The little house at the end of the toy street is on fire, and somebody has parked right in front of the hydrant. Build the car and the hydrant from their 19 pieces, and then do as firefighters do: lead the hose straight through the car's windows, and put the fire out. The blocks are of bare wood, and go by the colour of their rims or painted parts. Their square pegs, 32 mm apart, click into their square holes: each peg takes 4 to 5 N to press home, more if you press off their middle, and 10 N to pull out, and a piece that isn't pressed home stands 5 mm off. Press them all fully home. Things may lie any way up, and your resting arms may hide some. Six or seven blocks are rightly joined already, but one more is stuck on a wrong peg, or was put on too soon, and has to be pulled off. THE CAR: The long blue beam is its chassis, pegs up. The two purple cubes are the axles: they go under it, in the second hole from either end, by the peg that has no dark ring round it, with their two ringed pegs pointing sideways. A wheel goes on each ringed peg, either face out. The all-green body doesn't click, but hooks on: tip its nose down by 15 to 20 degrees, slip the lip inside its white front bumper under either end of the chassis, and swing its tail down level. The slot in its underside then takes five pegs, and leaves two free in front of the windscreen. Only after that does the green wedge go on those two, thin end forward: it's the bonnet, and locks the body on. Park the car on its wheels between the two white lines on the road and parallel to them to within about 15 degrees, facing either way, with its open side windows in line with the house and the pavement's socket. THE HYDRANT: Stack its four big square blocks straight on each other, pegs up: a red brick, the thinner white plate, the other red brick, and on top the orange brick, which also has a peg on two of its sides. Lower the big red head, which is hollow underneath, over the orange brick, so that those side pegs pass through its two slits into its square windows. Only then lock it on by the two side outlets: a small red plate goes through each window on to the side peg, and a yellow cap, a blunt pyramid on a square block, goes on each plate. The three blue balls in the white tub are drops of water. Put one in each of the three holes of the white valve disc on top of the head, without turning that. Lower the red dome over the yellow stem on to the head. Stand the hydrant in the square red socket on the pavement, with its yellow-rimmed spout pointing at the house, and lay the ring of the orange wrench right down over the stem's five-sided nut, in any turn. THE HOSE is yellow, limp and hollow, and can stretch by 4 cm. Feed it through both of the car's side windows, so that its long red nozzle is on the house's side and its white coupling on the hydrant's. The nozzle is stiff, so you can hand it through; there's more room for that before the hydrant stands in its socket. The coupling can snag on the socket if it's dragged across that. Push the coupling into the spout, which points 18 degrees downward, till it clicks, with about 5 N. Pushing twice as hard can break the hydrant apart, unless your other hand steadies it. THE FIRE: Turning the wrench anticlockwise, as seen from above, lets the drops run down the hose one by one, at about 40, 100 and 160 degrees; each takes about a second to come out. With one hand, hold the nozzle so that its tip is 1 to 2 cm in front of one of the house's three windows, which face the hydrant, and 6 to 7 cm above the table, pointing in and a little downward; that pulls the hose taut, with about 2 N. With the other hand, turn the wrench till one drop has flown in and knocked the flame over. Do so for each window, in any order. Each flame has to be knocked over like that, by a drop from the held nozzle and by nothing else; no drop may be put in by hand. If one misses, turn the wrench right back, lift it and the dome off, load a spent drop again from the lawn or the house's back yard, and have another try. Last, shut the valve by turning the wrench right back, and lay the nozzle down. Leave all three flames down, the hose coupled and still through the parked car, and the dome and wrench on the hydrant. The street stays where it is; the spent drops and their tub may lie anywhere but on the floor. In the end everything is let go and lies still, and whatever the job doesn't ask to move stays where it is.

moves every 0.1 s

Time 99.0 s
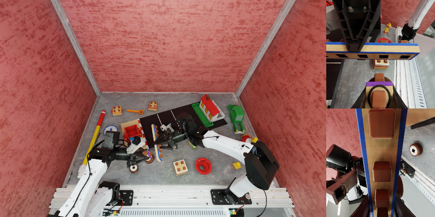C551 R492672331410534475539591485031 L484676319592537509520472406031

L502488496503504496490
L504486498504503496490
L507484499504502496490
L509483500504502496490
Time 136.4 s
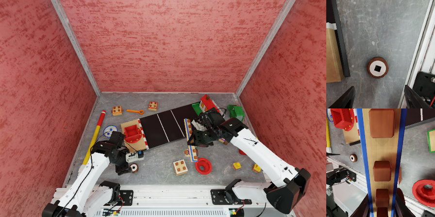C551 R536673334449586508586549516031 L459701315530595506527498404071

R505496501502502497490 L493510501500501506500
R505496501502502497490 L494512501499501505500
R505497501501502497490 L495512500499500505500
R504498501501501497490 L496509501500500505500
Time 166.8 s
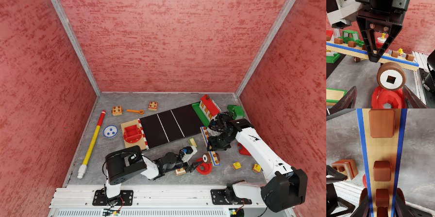C551 R567690334476597501596523515031 L550690327594509532533485407066

R517505512498518493490 L505504534503512509500
R517504512499518492490 L508507531503514510500
R517505513499518492490 L508513533502515512500
R519505513499518492490 L507520535501515514500
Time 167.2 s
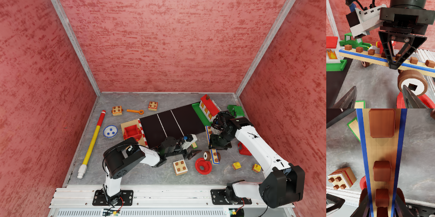C551 R570692336481598501598519498031 L551688341596513525526492404066

R520505513499519491490 L506523534500515515500
R519505512499518491490 L505522530499514514500
R519505512499519491490 L503522530499514514500
R521506513498521491490 L503522531499514514500
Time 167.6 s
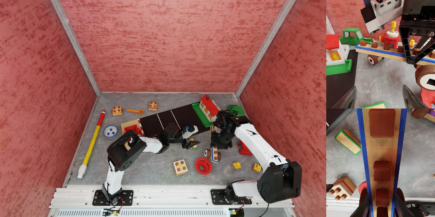C551 R573693339486599500597513481031 L553691354596522515516497401066

R520505512499518492490 L502520525498512513500
R521506512498519491490 L500520524498512513500
R521506511498520490490 L500521522498512513500
R518504509499516491490 L500519517497510510500
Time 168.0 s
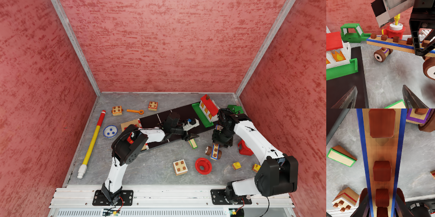C551 R577695342492600499593508463031 L554693365595530507507501400066

R518505508499515491490 L498519516497508510500
R517504507499514492490 L497519512496508509500
R517504507499513492490 L499514512496507508500
R516506506500511493490 L497512512496506507500
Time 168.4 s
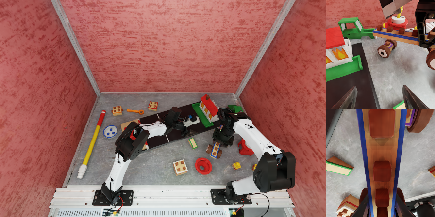C551 R580696344495600498587503452031 L554696371593536502501502400066

R515507505500509493490 L496512509496505506500
R515508504500507494490 L497511507496505506500
R513508502499505494490 L498511504496504505500
R512510501499503494490 L498509501496503504500
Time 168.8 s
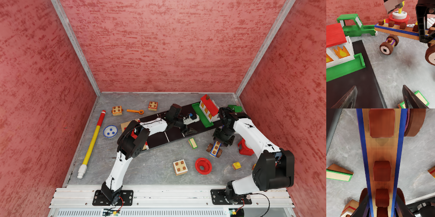C551 R581697346496600499584502446031 L554697374592539499498502400066

R511511499499502495490 L497508499496502503500
R512513498499501495490 L498506499496502502500
R512515496498501495490 L498505500496501501500
R511513496498501495490 L499504500496501501500
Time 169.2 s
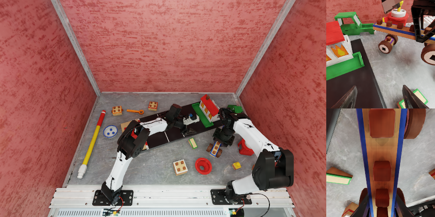C551 R582699346496600499584503445031 L553698373591540498497501400066

R510510496499500495490 L499504501496501501500
R510508497499500495490 L499504501496501501500
R510507496499500495490 L499504501496501501500
R510506496498500495490 L499504501496501501500
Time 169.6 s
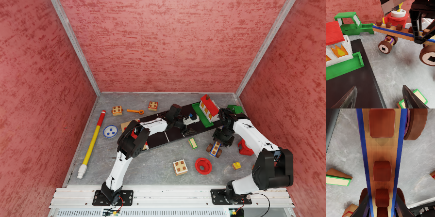C551 R582700346496600500584503445031 L553698373591540498497501400066

R510506495498500495490 L499504501496501501500
R509506495498500495490 L498504501497501501500
R509506495498500495490 L498503499
R509506495498500495490
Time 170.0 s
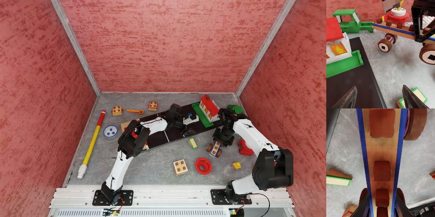C551 R582700346496600500583503445031 L553699373591541496496499400066

R509506495498500495490
R509506495498500495490
R508505495498500495490
R506503497499500497490
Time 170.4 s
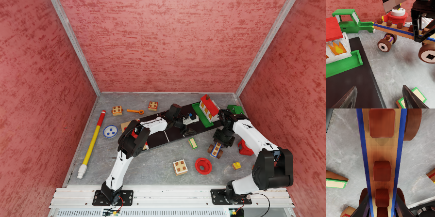C551 R584701345500600498583500445031 L553699373591541496496498400066

R504502499
R502501499
R502501499
R501501499
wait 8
R502501500
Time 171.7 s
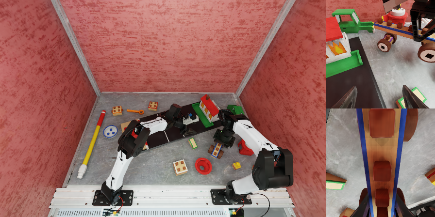C551 R584702345501600498583498445031 L553699373591541496496498400066

R504502500
R503504500
R502506500
R501506500
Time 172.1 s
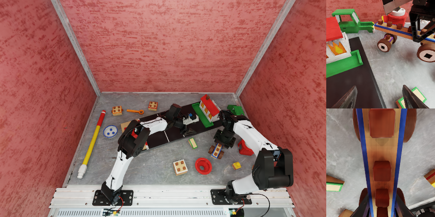C551 R585703345501600498583498445031 L553699373591541496496498400066

R502505501
R503506502
R503507502
R502506501
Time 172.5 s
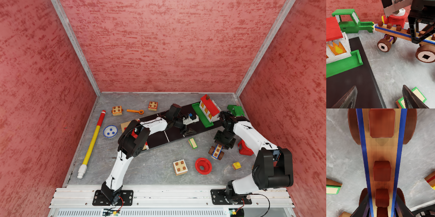C551 R586705345501600498583498445031 L553699373591541496496498400066

R502506501
R502505502
R502505502
R501504501
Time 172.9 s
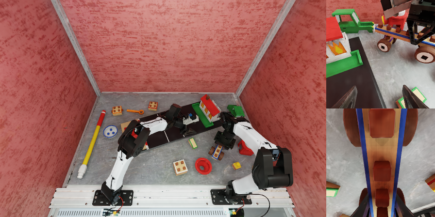C551 R587706345501600498583498445031 L553699373591541496496498400066

R500503501
hold
hold
hold
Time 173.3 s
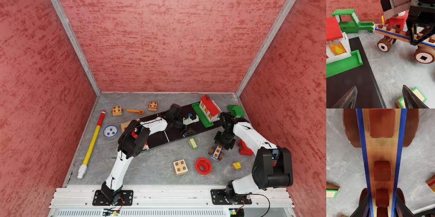C551 R587707345501600498583498445031 L553699373591541496496498400066

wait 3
R500501500
R500502500
R500503500
R500503500
R500503501
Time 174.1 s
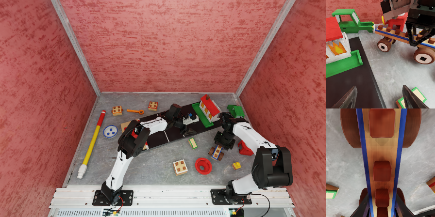C551 R587708345501600498584498445031 L553699373591541496496498400066

R500502501
R500502501
R500502500
hold
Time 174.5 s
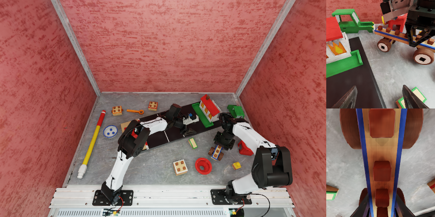C551 R587709345501600498584498445031 L553699373591541496496498400066

R500502500
R500502500
R500503499
R500504499
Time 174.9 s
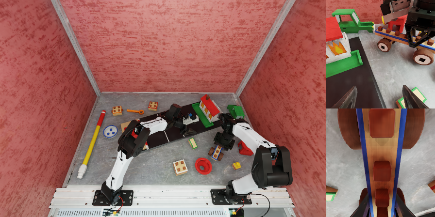C551 R587709345501600498584498445031 L553699373591541496496498400066

R500504499
R499503499
R500501501
hold
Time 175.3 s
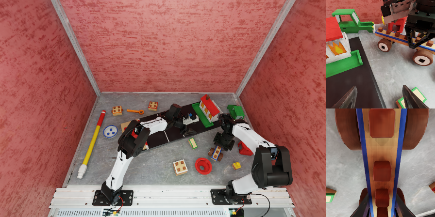C551 R587710345501600498584498445031 L553699373591541496496498400066

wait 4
R500504499
R500509497
R499512493497500500490
R498514488494500501490
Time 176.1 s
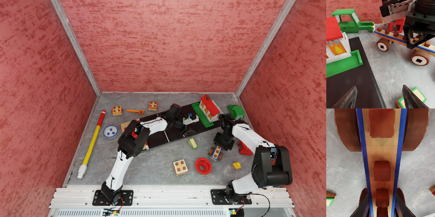C551 R587711346502600500583499445031 L553699373591541496496498400066

R497515482491500502490
R496517476488500502490
R496520473487500502490
R496523469485500503490
R496524468483500501490
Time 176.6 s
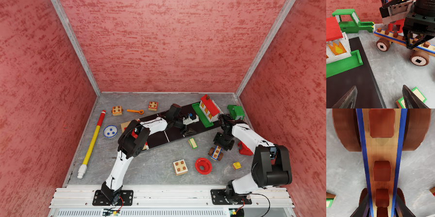C551 R587712346502600500583498445031 L553699373591541496496498400066

R496525466481500499490
R496524469485500503490
R497523470488500506490
R497523470487500504490
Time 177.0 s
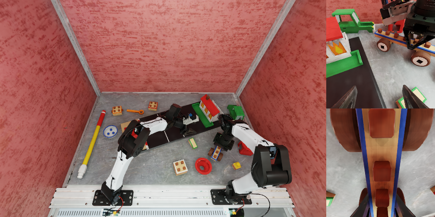C551 R587712345501600499583498445031 L553699373591541496496498400066

R497523471486500501490
R498517479489500500490
R499510486493500500490
R499507490496500500490
R499502496499500500490
R499502496
R499502497
R499502497
R499502497
R499502497
R499502497
R499502497
R499502497
R499502497
R499502497
R499489497499499500490 L489498505500498500460
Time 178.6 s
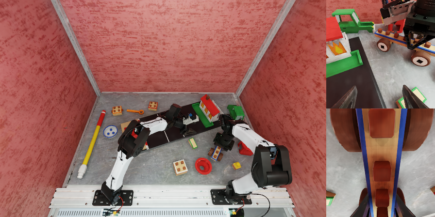C551 R587712345501600499584499445031 L553699373591541496496498400057

R499476496499497500490 L477497509500496500460
R490468502500493499490 L464496513501494500460
R480462510502488500490 L455493515501493500473
R478467511503488500490 L460486514503495498484
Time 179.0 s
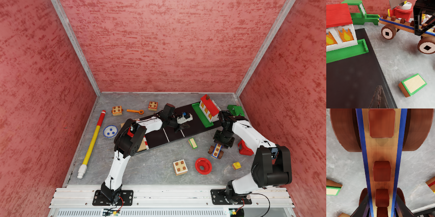C551 R586706346501600498586498448031 L544702376590543500502495400000

R472474512502486500490 L463482513505496498500
R469481512500486499490 L462484510504496498500
R465482514500485499490 L460487509504496499500
R464481518502485499490 L457489510503495499500
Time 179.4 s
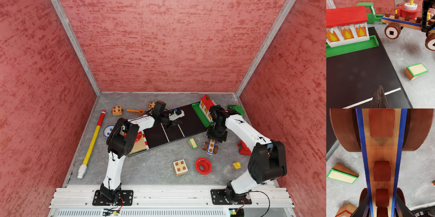C551 R574699352501600500593499464031 L530698383590542508509499400000

R465480519503486500490 L456489511503495499500
R466480518503486500490 L457490509502495499500
R465483519503485499490 L458491508501495500500
R463485519503485499490 L458491507501496500500
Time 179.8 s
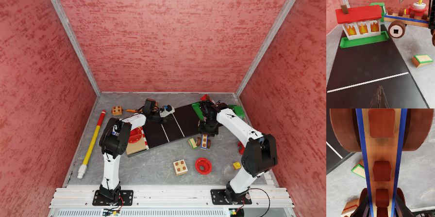C551 R562695359501600502598500479031 L517696388590541516517501401000

R464486518502485499490 L461492505501496500500
R464489519503485499490 L462493504500496500500
R463491520503484499490 L464494503500497500500
R464492519503485499490 L467494502500497500500
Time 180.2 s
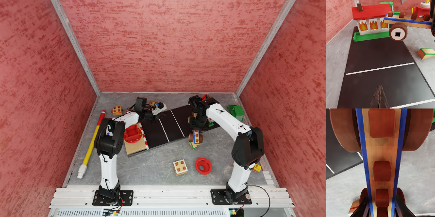C551 R550694365500600503600500494031 L505694393588541522523502403000

R463495519503484499490 L469494501500497500500
R463497519503484499490 L470494501500497500500
R466498517503485499490 L473494500
R465500518503485500490 L474494500500498500500
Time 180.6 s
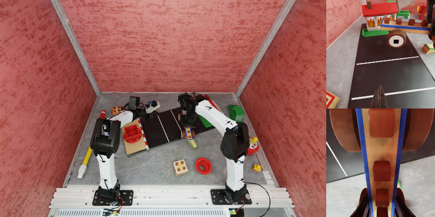C551 R540695371500600505600499507031 L496693395587541525527503404000

R464501519503484500490 L474493500500498500500
R470499516503487500490 L480492500
R469500515503486500490 L482490500501499499500
R469500513503486499490 L482488502502499499500
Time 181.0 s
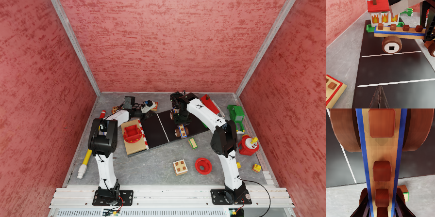C551 R529698378499600506598499522031 L489694397586542528530502405000

R469502514503486500490 L488487501
R471505512503487500490 L492487500
R483510505502491499490 L497489497
R491512502501495499490 L499489497
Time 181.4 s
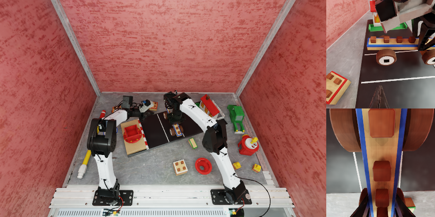C551 R521702381499600507595499533031 L486694397586542529531502405000

R495507500502497500490 L500489497
R495507502501498500490 L499489497
R494507504500498501490 L499489497
R493503505 L499489497
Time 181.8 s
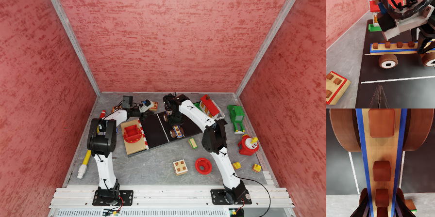C551 R522706381501600504594497534031 L486694397586542529531502405000

R493503505501499501490 L499489497
R493502504500499501490 L499489497
R492498504 L499489497
R493498503 L499489497
